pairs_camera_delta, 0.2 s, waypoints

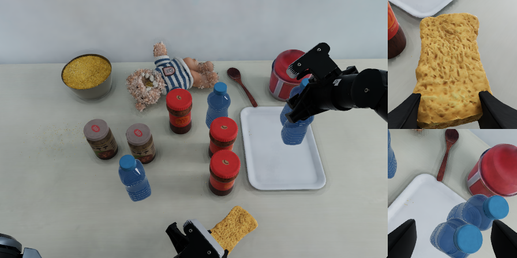R 242 -78 630, -15 -13 98, 80 -59 4, 65. L 50 238 592, 61 -13 78, 66 63 -41, 44. Camera 702, 0 -55 -84

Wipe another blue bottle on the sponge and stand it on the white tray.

R: position x=-67 y=+34 z=-23 rotation rx=-5.5 ry=-1.4 rz=-7.1 grip=+1 | L: rotation rx=+0.0 ry=-0.1 rz=+0.0 grip=-44
